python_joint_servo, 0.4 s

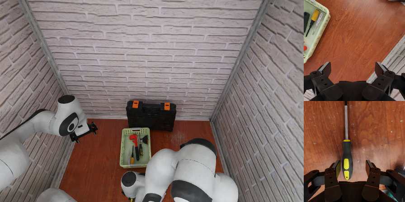R joints 5 10 17 -159 -17 168 46, 135 43 33, 1 -1 -100, -17 -99 1, 49. L joints 34 -37 28 -147 18 113 88, 370 326 314, 0 0 -100, -57 82 0, 85. Camera -121 -52 1157, 69 0 -73, 2 -100 1
right.servo_j([0.081, 0.167, 0.296, -2.780, -0.290, 2.924, 0.802])
right.gripper.move(0.049)
left.servo_j([0.586, -0.647, 0.497, -2.573, 0.321, 1.969, 1.528])
left.gripper.move(0.085)

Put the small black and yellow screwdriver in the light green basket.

right.servo_j([0.095, 0.218, 0.284, -2.747, -0.308, 2.949, 0.835])
